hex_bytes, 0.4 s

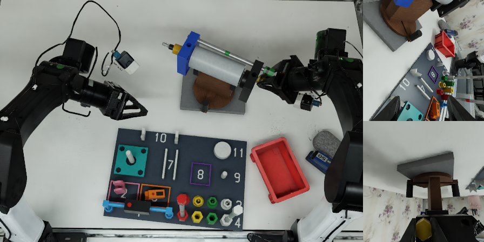R 217 867 425, -65 71 29, -42 -1 -91, 17. L -97 856 346, 86 50 -10, 37 -73 -57, 59. Camera 990, 1 94 34, 100 -1 0

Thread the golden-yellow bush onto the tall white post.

800800800800800800FFFA2178D7F57B09104A46A2
